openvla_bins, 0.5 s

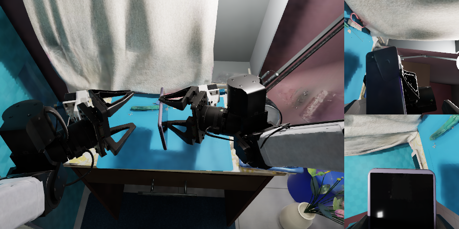R -11 -6 562, -89 -15 43, 16 78 60, 72. L -91 -5 506, 75 -44 49, 7 -69 -72, 95. Camera 581, -1 -59 -81

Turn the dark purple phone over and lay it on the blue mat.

136 136 144 134 195 96 166 94 126 146 135 60 152 255
